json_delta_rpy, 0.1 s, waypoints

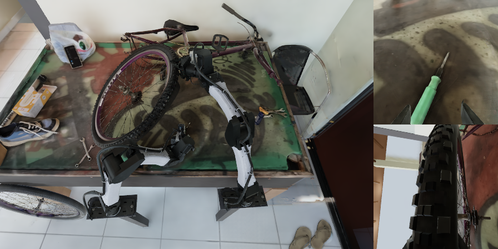R 568 -12 361, 58 79 -18, 1 -23 -97, 38. L 335 -36 68, 85 -16 -50, -16 -99 4, 52. Camera -171 -30 978, 54 -3 -84, -7 -100 -1

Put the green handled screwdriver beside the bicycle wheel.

{"right": {"position": {"x": -7.6, "y": -9.0, "z": 28.3}, "rotation": {"roll": 1.9, "pitch": -1.2, "yaw": -1.6}, "grip": 0.24}, "left": {"position": {"x": 7.3, "y": 16.2, "z": -26.7}, "rotation": {"roll": 3.5, "pitch": 2.5, "yaw": -4.9}, "grip": 0.56}}
